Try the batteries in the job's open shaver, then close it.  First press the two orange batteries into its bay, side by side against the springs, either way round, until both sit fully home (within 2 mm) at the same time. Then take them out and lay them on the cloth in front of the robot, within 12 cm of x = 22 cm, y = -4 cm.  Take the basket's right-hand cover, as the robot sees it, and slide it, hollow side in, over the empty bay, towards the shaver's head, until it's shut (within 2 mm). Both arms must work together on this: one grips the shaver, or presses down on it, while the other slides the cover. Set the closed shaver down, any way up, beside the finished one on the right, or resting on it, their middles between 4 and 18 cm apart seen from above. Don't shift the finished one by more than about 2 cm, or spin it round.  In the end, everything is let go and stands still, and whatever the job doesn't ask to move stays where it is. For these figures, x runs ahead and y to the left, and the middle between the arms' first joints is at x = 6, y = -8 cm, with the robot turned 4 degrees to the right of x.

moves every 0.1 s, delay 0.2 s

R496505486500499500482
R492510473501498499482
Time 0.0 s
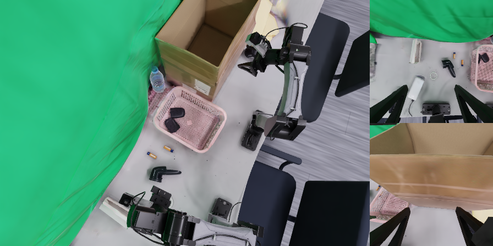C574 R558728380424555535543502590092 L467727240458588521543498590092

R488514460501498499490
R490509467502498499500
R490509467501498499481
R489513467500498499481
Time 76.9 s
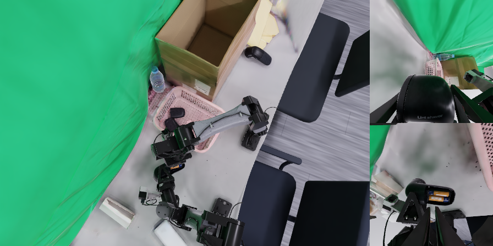C574 R488763277481595475589527537009 L474777274470522593514405527076

R500522497503500493500
R501526498503500494500
R501529498503500494500
R501532498503500494500
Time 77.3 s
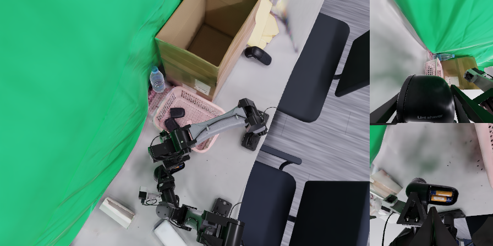C574 R487764276484596476589525538000 L474777274470523593513405527076

R501536498503501494500
R501538497503501494500
R499538496502501495500
R498538495502501496500
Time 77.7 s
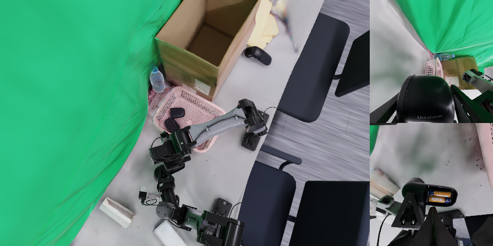C574 R488766276486596476589523539000 L474777274470523593513405527076

R498539494502502496500
R498535495502502496500
R498535496502502496500
R498536496502502496500 L498496501
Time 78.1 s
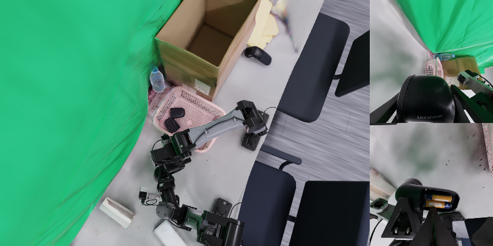C574 R489770274486596476589523540000 L474778274470523592512405528076

R499537496502503496500 L498495501
R500535496502503495500 L499493502502502502490
R501536496503502495500 L500491503502502502490
R503538496503502494500 L500490504503503503490
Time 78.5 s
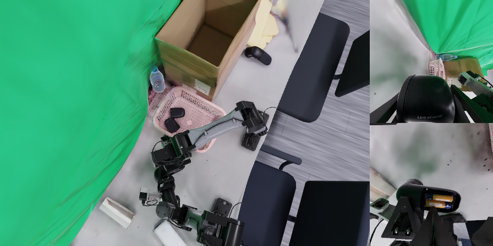C574 R488772273485596475588524540000 L474780273468526591510405531076

R504540496503502494500 L500490504503503503490
R504541496503502494500 L500489504503503503490
R505540496503502494500 L500489504503503503490
R505540496504502493500 L500489505503503503490
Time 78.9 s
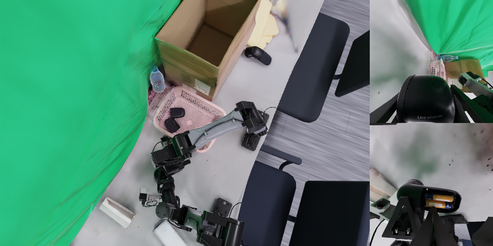C574 R488772273484595475588525540000 L473780272468527591510405531076

R505540496504502493500 L501489505503503503490
R505540496504501492500 L500489504503503503490
R505540496504501492500 L500489504503503503490
R505540496504501493500 L500490504503503503490
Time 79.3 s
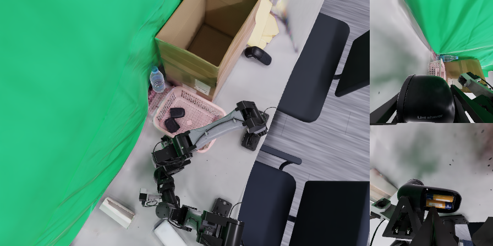C574 R488772273483595475588526539000 L473780272468527591510405531076

R505540497504501492500 L500490504503503503490
R505540497504501492500 L500490504503503503490
R505541496504501492500 L500491504502502502490
R505541496504501492500 L501492503502502502490
R505541496504501492500 L500492503502502502490
R505529499504501492500 L500492503502502502490
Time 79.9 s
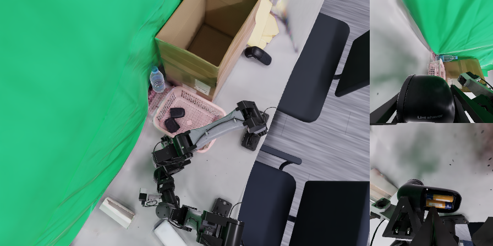C574 R488772273482595475588527539000 L473780273468526591511405531076

R505517501504501492500 L500493503502502502490
R505507504504501492500 L500493503502502502490
R504499505504501492500 L500496502
R506497508503501492500 L500504499
R507496510503501493500 L500512496496496496490
R505504510506480498523 L499521493494494493490
